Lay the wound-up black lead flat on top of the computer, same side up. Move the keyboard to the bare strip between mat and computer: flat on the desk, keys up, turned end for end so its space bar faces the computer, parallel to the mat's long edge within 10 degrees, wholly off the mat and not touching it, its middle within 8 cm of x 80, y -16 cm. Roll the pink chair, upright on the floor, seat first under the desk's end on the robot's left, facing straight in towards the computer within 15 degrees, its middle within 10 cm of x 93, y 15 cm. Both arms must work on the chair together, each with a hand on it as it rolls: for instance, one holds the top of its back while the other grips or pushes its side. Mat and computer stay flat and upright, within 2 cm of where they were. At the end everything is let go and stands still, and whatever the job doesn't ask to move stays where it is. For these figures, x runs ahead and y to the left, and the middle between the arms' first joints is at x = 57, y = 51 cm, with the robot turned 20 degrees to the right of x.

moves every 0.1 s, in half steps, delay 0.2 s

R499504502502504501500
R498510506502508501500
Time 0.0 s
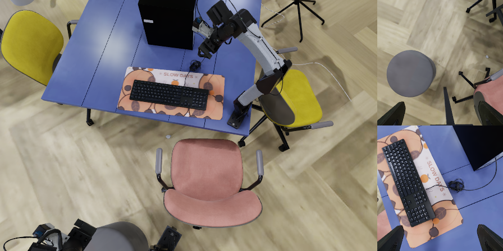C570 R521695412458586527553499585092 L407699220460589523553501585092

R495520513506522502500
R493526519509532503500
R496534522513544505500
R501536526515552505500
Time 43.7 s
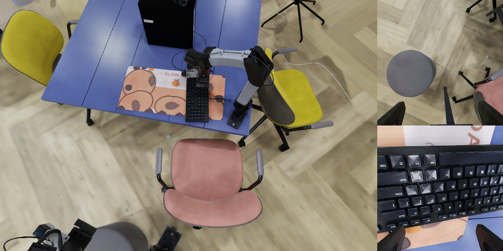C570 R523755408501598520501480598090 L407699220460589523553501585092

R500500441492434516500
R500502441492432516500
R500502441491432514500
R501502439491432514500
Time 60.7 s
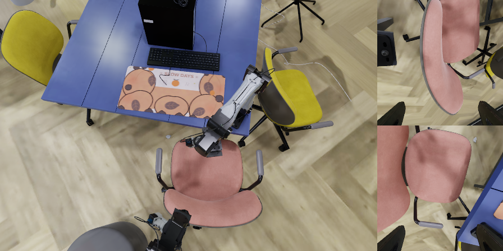C570 R528735305497600497487503599089 L497734228525593528532464588092

R557494423487500489500 L500542506499490504500
R565494409487498489500 L500548506499492504500
R558494427489498490500 L497540503498494506500
R557494429489498490500 L495530502498494506500
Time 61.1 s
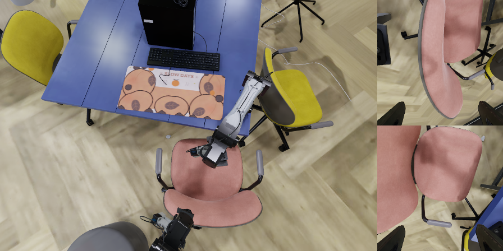C570 R533736295497600494487506599089 L500740228526592529529464589092

R561494424487498489500 L497524503500496506500
R568494412487496489500 L497524503498496506500
R560496432490498488500 L495522502498496506500
R560494432490498488500 L493518502498496506500
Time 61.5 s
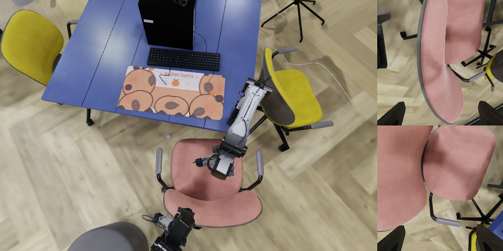C570 R539736283497599490486509599089 L501743229526592529528464589092

R562492427490498488500 L491514501
R572494413490496488500 L492512499
R564496434492496487500 L492512499
R563496436492496487500 L493512502
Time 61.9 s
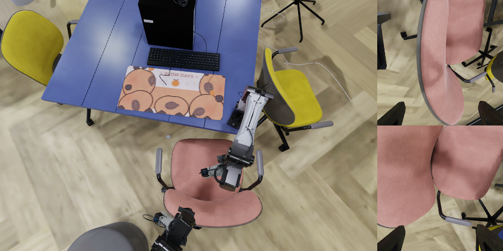C570 R544736273498599487485513598089 L501744229525592529528465589092

R564492429491496488500 L491512501
R573494420491494488500 L492512499
R568498441494494487500 L492512499
R566500445497494486500 L491512501
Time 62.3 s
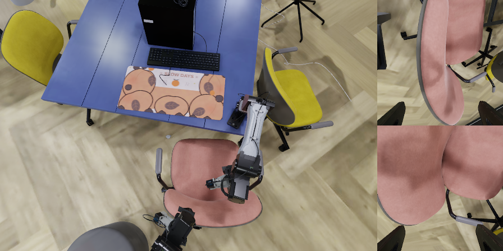C570 R549736261498598482485517597089 L501744229525592529528465589092

R568496440496496488500 L491510501
R576496425494494487500 L493510502
R572500447496494488500 L494510500
R566512453498494489500 L493510502
